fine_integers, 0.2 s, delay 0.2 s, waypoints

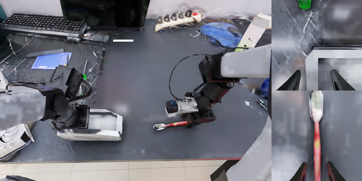R 257 -189 20, -6 29 -96, 98 17 -1, 38. L 247 176 36, 34 1 -94, -1 -100 -1, 56. Camera -65 0 571, 64 -3 -77, -2 -100 2
25687,-18862,1958,-18617,-22176,-2729,3794,24717,17550,3647,-30855,120,-5406,5628

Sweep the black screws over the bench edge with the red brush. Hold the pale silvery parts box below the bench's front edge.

25745,-18864,7026,-18615,-22231,-2732,3862,24707,17579,8896,-30854,121,-5500,5694
